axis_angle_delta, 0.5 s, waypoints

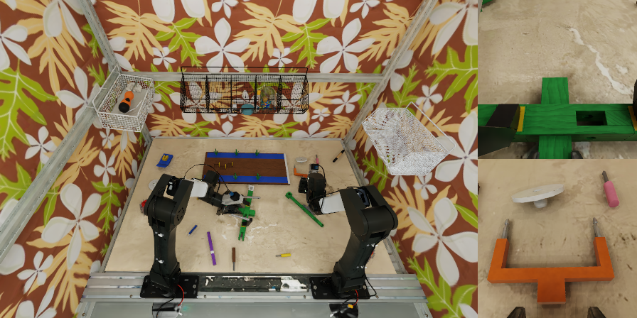R 450 -277 30, 85 -13 -51, -15 -99 1, 42. L 292 57 20, -18 -86 -48, -98 21 -1, 22. Camera -109 64 874, 63 0 -78, 0 -100 1

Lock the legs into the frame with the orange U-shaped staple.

right position: 1.5 0.1 -1.0; rotation: 0.13 -0.13 0.98 1.5; gripper: 4.2
left position: -0.1 0.3 -0.6; rotation: 0.97 0.26 0.00 1.6; gripper: 0.0
